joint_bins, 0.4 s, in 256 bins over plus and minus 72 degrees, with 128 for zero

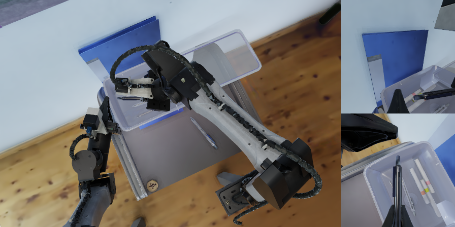R joints 14 103 87 -51 -24 -42, 391 -59 164, 25 49 -84, 88 -48 -2, 9. L joints -18 106 36 70 17 0, 429 37 168, 82 -57 0, -57 -82 0, 0. Camera 206 -47 864, 15 -8 -98, -47 -88 0

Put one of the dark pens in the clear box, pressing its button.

128 129 129 127 128 128 0 128 128 128 128 128 128 0
